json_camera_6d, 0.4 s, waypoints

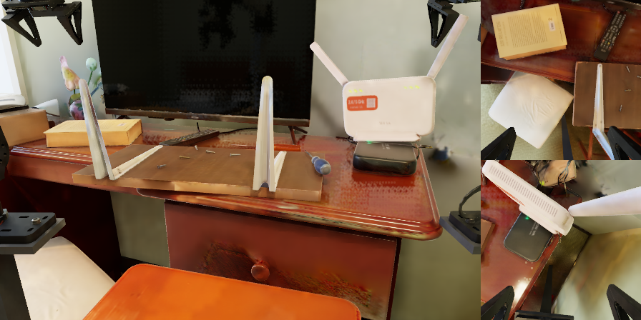R 414 -231 638, 2 72 69, 99 -12 10, 95. L -383 -252 706, 11 68 73, 99 3 -17, 95. Camera 464, -2 -95 -31
{"right": {"position": [0.414, -0.231, 0.638], "rotation": [-0.157, -0.679, 0.717, 0.987, -0.123, 0.100], "gripper": 0.095}, "left": {"position": [-0.383, -0.252, 0.706], "rotation": [0.133, -0.733, 0.667, 0.985, 0.025, -0.169], "gripper": 0.095}}

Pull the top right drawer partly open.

{"right": {"position": [0.336, -0.145, 0.603], "rotation": [-0.550, -0.547, 0.631, 0.831, -0.434, 0.348], "gripper": 0.083}, "left": {"position": [-0.291, -0.225, 0.810], "rotation": [0.277, -0.758, 0.591, 0.937, 0.076, -0.342], "gripper": 0.084}}
